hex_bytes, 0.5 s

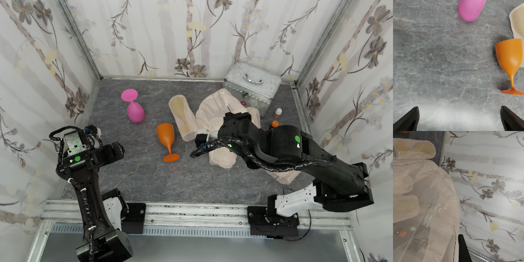R 100 519 371, -21 41 89, -21 -91 37, 3. L -316 779 380, 13 81 58, 93 -30 21, 94. Camera 951, 1 85 53, 100 -1 0

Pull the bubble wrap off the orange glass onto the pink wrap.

51B7BC8718E7641825FFF7C78C687E80D7677F95E0
